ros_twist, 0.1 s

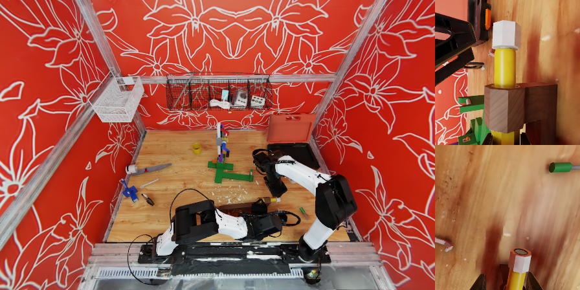R 238 -215 88, -8 -30 -95, -95 -26 16, 34. L 201 -138 57, 85 -30 -44, -48 -6 -88, 23. Camera -138 59 881, 65 1 -76, 0 -100 -1

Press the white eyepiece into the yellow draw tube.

right_twist: {linear: {x: -0.002, y: 0.002, z: -0.006}, angular: {x: 0.00, y: 0.00, z: -0.04}}
right_gripper: {position: 0.033}
left_twist: {linear: {x: 0.000, y: 0.000, z: 0.000}, angular: {x: 0.00, y: 0.00, z: 0.00}}
left_gripper: {position: 0.013}
